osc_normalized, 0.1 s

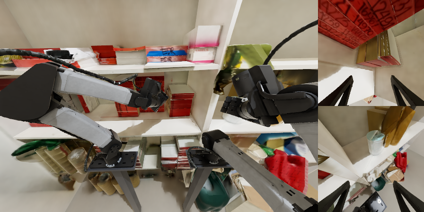R 61 -330 232, 68 -51 -52, -62 -78 -5, 93. L 266 -14 178, 80 -42 -44, 8 -65 76, 79. Camera -242 12 443, 86 -1 -50, -2 -100 -2

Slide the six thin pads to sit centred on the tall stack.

done
